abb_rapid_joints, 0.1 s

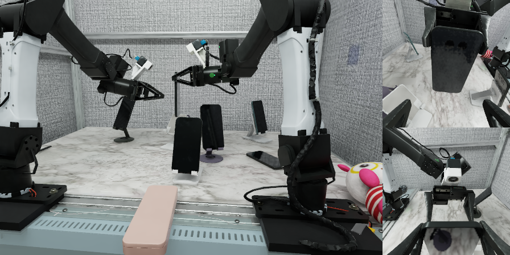R joints 21 101 66 23 -68 -10, 353 -1 264, 0 100 -9, 100 0 -2, 73. L joints -12 101 66 -9 72 37, 354 67 206, 2 -98 -22, -99 -4 10, 98. Camera -438 -124 276, 97 10 -22, 10 -100 0
T_ROB_R: MoveAbsJ [21.0,101.2,65.8,22.9,-68.4,-10.4], vmax, fine, tool0;
T_ROB_R: g_MoveTo 72.8;
T_ROB_L: MoveAbsJ [-11.9,101.5,65.9,-9.4,71.6,37.4], vmax, fine, tool0;
T_ROB_L: g_MoveTo 97.9;

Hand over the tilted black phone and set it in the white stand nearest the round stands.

T_ROB_R: g_MoveTo 62.7;
T_ROB_L: MoveAbsJ [-12.5,101.4,67.1,-6.9,74.2,37.8], vmax, fine, tool0;
T_ROB_L: g_MoveTo 98.4;
